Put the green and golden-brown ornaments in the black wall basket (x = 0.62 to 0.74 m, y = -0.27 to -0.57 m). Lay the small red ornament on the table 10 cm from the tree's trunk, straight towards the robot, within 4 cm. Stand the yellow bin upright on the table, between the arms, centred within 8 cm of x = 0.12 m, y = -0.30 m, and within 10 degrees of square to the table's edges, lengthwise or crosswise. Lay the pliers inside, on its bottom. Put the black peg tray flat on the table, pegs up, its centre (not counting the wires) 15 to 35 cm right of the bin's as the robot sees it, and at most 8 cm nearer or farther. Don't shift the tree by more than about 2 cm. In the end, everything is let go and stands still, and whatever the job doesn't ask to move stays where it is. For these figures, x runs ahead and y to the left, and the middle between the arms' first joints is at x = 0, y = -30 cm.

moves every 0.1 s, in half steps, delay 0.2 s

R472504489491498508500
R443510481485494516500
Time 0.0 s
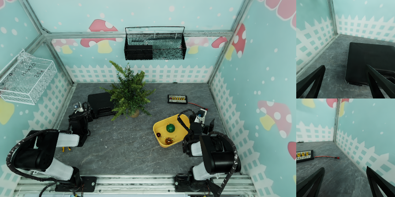C551 R581684365562508578577475441091 L390694380465527590593501536091

R432510475482494519500
R432520469477496522500
R436538464466500521500
R440540463464502521500
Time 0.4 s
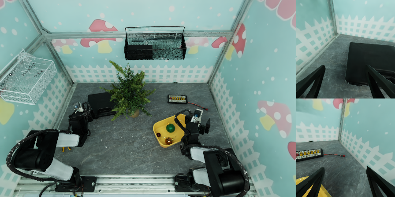C551 R570682363555515582583479448091 L390694380465527590593501536091

R442538457464504521500
R443536453464506521500
R447532455469504518500
R446528452471506518495
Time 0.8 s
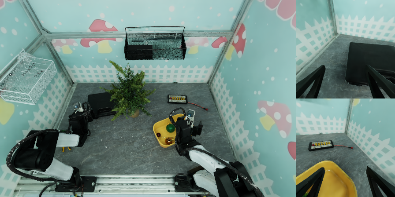C551 R557686360547534581588482456091 L390694380465527590593501536091

R446524450471506518495
R447520455474506517500
R447518455473506519500
R447520455473504519500
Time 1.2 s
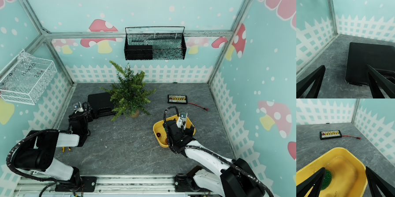C551 R544689355540550577591486462087 L390694380465527590593501536091

R446518456473502519500
R466512467481504513500
R475510472484504510500
R477508474487502509500
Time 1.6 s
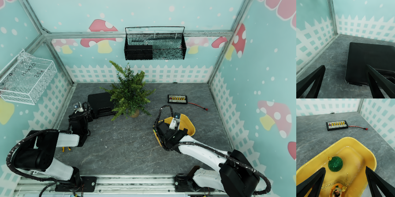C551 R535691351533562571593490465087 L390694380465527590593501536091

R471504479487500509500
R474500484489500509500
R479500485492502506500
R483500487493502504500
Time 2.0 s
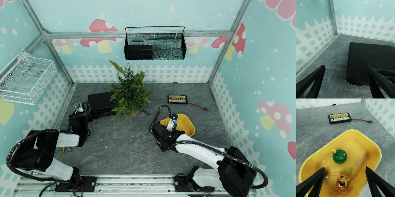C551 R531693348530568567594493466087 L390694380465527590593501536091

R483498487493500504500
R485496489494500505500
R485496489495500503500
R488496492
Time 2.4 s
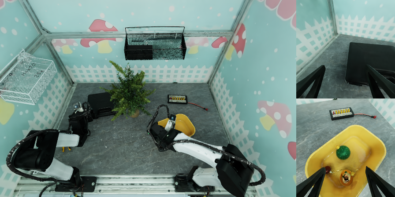C551 R528694346527571565594495466087 L390694380465527590593501536091

R494496494
R499494496
R501492496
R501492498
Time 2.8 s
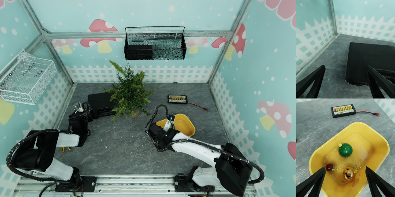C551 R526695346526572564594496467087 L390694380465527590593501536091

R502492499
R502492501
R502496499
R502496501
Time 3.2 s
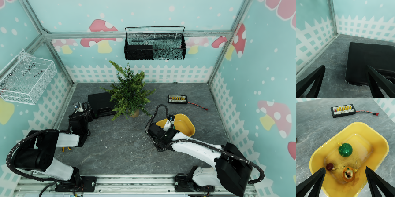C551 R526694345526573563594495466087 L390694380465527590593501536091

hold
R503498503
R503498503
R503498503
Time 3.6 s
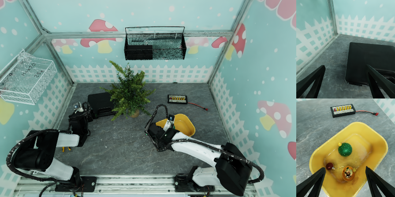C551 R526694345526573563594495467087 L390694380465527590593501536091

hold
hold
R512508516497488503500
R520516529496476507500
R523536542493474508500
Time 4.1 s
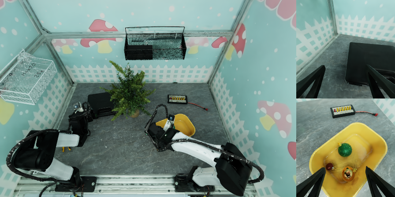C551 R526694346526572564594495467087 L390694380465527590593501536091

R509552547493472508500
R489564555496474507500
R484570558498478506500
R483562555500482506500
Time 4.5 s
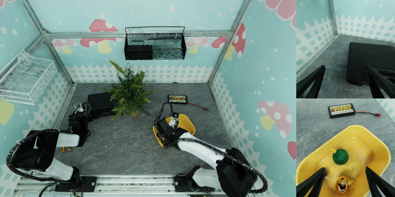C551 R533700352523575563596495471087 L390694380465527590593501536091

R482550551501484509500
R481528536503486509500
R482514519503488509500
R483506507504490507500
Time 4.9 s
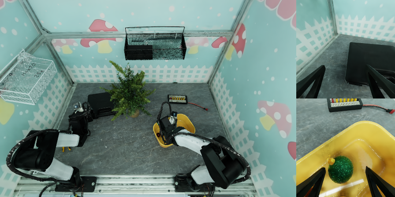C551 R533709360521576562597494475087 L390694380465527590593501536091

R487508500500492506500
R490510497498492506500
R493512496498494506500
R495510496499494504461
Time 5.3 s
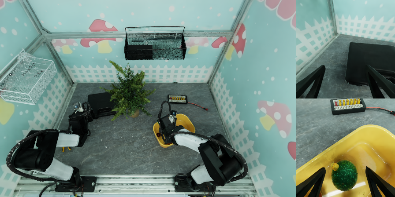C551 R532708361518575564597497477087 L390694380465527590593501536091

R496504499499496502461
R496500501499498502479
R498498501499500502493
R500498500500500500493
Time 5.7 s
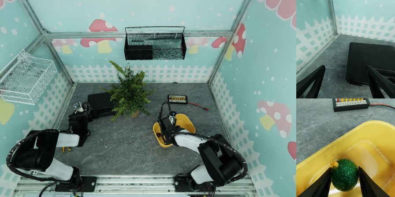C551 R531710360515576564598498479056 L390694380465527590593501536091

R500498500500500500493
R503474505
R504452507
R507426512
R505406516
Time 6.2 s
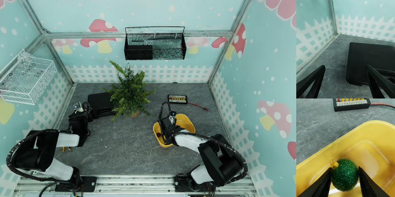C551 R531709360515576563598498479056 L390694380465527590593501536091

R510402516
R514404510
R513438500495500496490
R509470492493500496490
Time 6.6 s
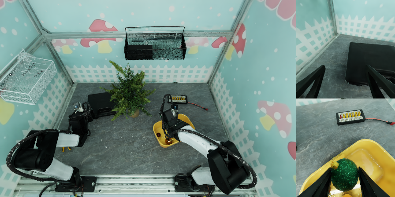C551 R532693365514574566598501479056 L390694380465527590593501536091

R507496485493500496490
R505500491495500496490
R501494496
R501492498
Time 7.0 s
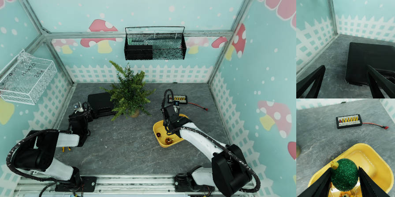C551 R533690364515576564598499479056 L390694380465527590593501536091

R500492500
R499490504
R499490504
R499490504
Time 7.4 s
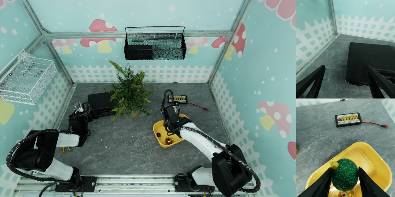C551 R533690364515576563598498479056 L390694380465527590593501536091

R499494502
R501496502
hold
hold
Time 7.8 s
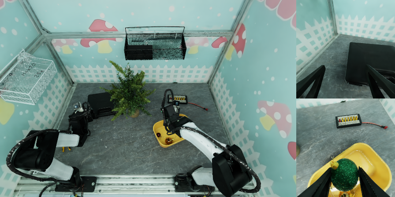C551 R533689364515576564598499479056 L390694380465527590593501536091

hold
R491460522511496499504
R482420545523492499500
R476386564532490497500
R475376570537488497500
R474378572537488495500
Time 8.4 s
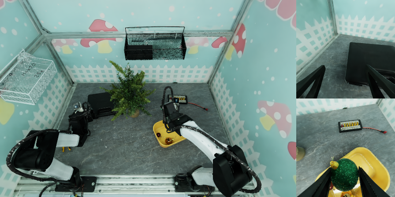C551 R530680369513570570598501482056 L390694380465527590593501536091

R474384572537488495500
R473386573535488494500
R470390577535486494500
R470390579535486494500
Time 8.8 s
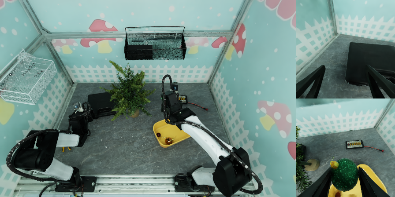C551 R526659379508555583599503489056 L390694380465527590593501536091

R469388581537486495500
R467384580537486495500
R463384581539484497500
R463382581539484497500
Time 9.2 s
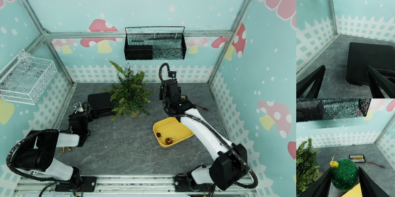C551 R522640390504538592600502494056 L390694380465527590593501536091

R461382580539482497500
R458384583539482497500
R455386585539482497500
R451396592539486497500
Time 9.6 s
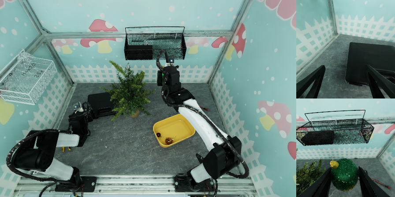C551 R518620401499520598600501500056 L390694380465527590593501536091

R449404597541488496500
R449430597537492497500
R452454594532496497500
R454466588528500498500
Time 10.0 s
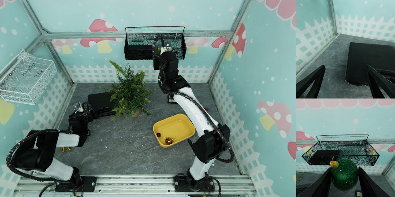C551 R512603415496500600600500504056 L390694380465527590593501536091

R458478590525502499500
R462488584523502501500
R468500576519504500500
R473510561513502500500
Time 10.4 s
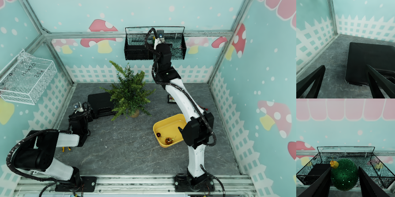C551 R506597428497487599600499503056 L390694380465527590593501536091

R480522550509502499500
R485528541
R488532538
R489534536
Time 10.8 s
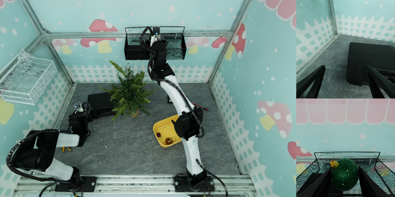C551 R503597435499481598600498501056 L390694380465527590593501536091

R489536534
R491536535
R491536535
R491538535
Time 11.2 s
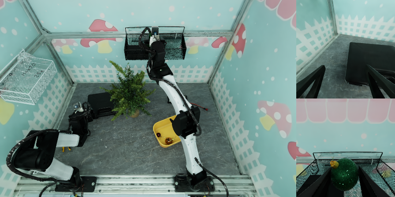C551 R502598438499480598600499500056 L390694380465527590593501536091

R492542533499498498500
R491540529
R492536527
R493532523
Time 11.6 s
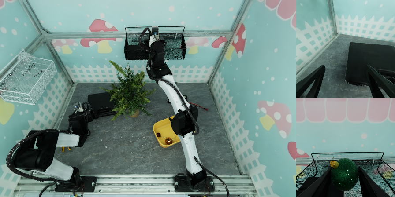C551 R503599440500479598600499500056 L390694380465527590593501536091

R494530521
R494532521
R494532521
R494530519
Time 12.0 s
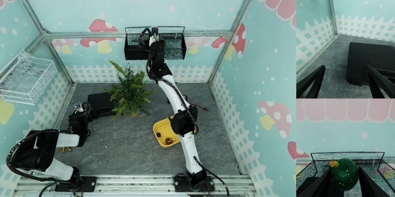C551 R503599440500479598600499500056 L390694380465527590593501536091

R493524515
R494510506
R496500501
R496498499
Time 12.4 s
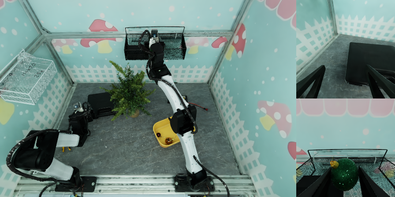C551 R502604443500481598600498500056 L390694380465527590593501536091

hold
hold
hold
hold
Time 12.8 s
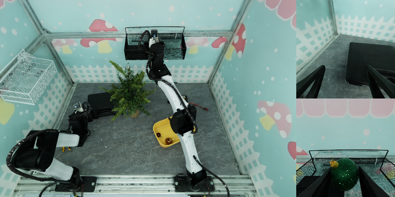C551 R502603442499480598600498501056 L390694380465527590593501536091

R500502500500500500519
R500502500500500500519
R500500500500500500513
R501496498
R501494498
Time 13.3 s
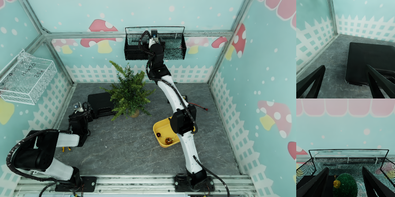C551 R502604443499480598600498501072 L390694380465527590593501536091

R501494498
R501494498
R501494498
R501494498
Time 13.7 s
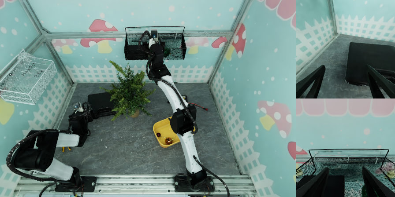C551 R502604443499480598600498501072 L390694380465527590593501536091

R501496498
R501496498
hold
hold
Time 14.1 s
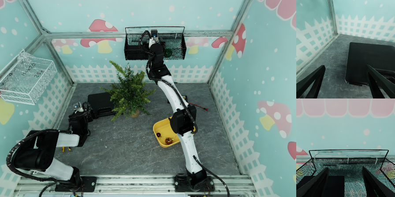C551 R502603443499479598600498501072 L390694380465527590593501536091

R509496471488496498500
R518494443476492497500
R523488432471492498500
R532466409472490502500
R535466400472490504500
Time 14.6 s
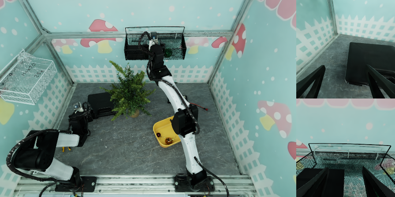C551 R502608439496492600600494503072 L390694380465527590593501536091

R529496419470490503500
R526530428464490502500
R522560434458490500500
R518574443459490498500
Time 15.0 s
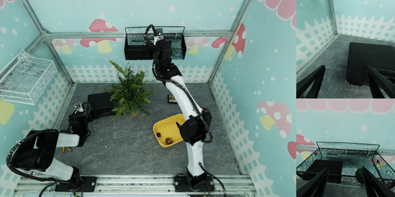C551 R507600426491501600600495509072 L390694380465527590593501536091

R519570437461490498500
R521562431462490501500
R521556431466492502500
R522554427466492502500
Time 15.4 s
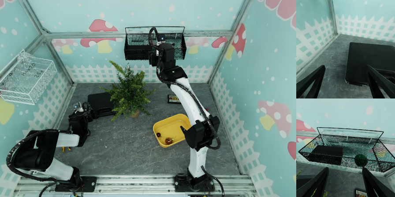C551 R509613419487523596599494515072 L390694380465527590593501536091

R521560425464492502500
R522560429464492502500
R522564427464492502500
R521566425462490501500
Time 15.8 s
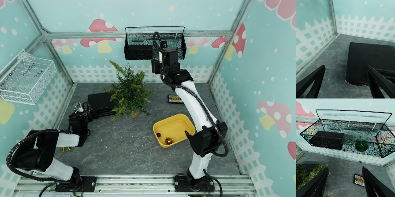C551 R512621410483539590598496520072 L390694380465527590593501536091

R520564429465492500500
R520562427465492500500
R520566422462492501500
R521562425463492499500
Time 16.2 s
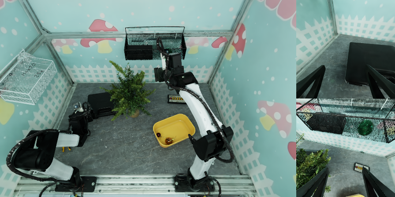C551 R514631401480554582597498526072 L390694380465527590593501536091

R520564422463492499500
R520568420461490498500
R520566422463490499500
R520566420463490497500
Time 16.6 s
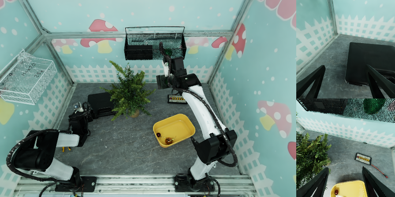C551 R517641392477568570596502530072 L390694380465527590593501536091

R519566418463488497500
R518562420465488498500
R519562418463488497500
R519564416461488497500
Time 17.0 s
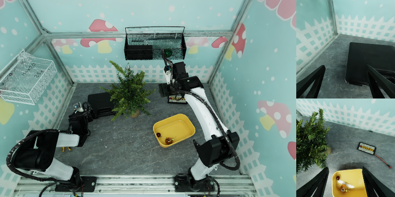C551 R519651383475580555594507533072 L390694380465527590593501536091

R518560420464488495500
R519564416463488497500
R520564414461486497500
R519560416463488497500
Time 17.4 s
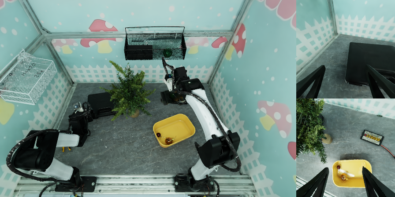C551 R522660375475588539593511536072 L390694380465527590593501536091

R517560415463488497500
R519564412461486497500
R517558415463488497500
R518558413463488497500
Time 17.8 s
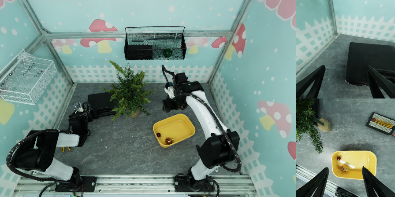C551 R524669367475594524591515538073 L390694380465527590593501536091

R517556415463488499500
R517556415463488499500
R514536433471490499500
R510532440473492498500
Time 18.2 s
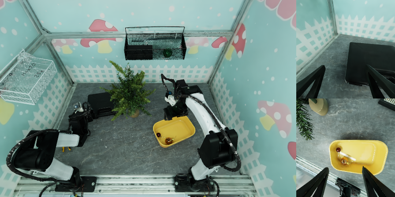C551 R527679356476597506590520540073 L390694380465527590593501536091

R509530444475492499500
R509536442473494498500
R511536445473494498500
R509530450475496499500
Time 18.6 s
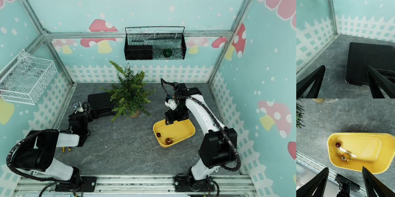C551 R528683352476597499588522542073 L390694380465527590593501536091

R508528452477496499500
R508526454477496499500
R508524454477496499500
R508524454477496499500
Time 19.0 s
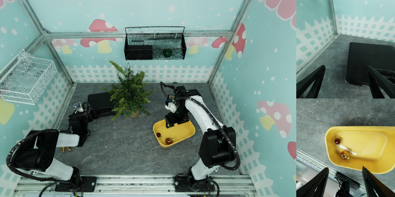C551 R529686349477597494588523542073 L390694380465527590593501536091

R507522456479498500500
R507518458481498500500
R505514462483500501500
R505510464484500499500
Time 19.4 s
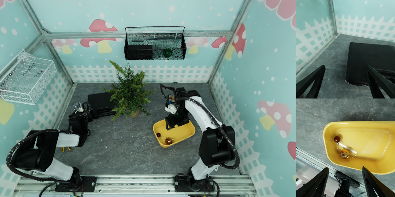C551 R529688348477597491587524543073 L390694380465527590593501536091

R504510466484500499500
R504510466484500499500
R503508470485500500500
R502506480489500501500
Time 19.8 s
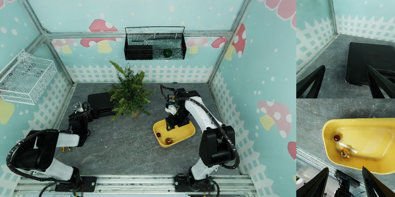C551 R529688346478597488587526542073 L390694380465527590593501536091

R501502490
hold
hold
hold
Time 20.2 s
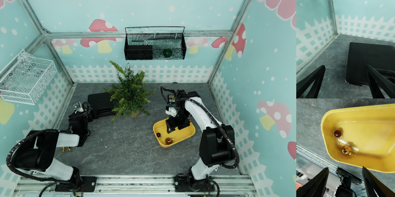C551 R530689344477596483587528540073 L390694380465527590593501536091

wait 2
R492526493501504490500
R481552486500508481500
R479574485500510479500
R480578496505510483500
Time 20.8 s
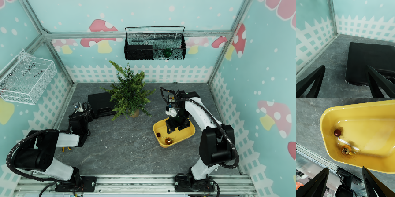C551 R529693341479596480588527539073 L390694380465527590593501536091

R487580509510510488500
R490582514513510491500
R487574517514506494500
R486564519514506496500
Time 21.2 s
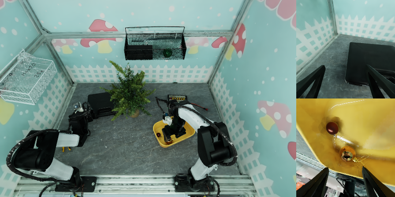C551 R527704336485596477590523537073 L390694380465527590593501536091

R488538526515504498500
R492520525513504498500
R493504523511502497500
R495502517509502497500
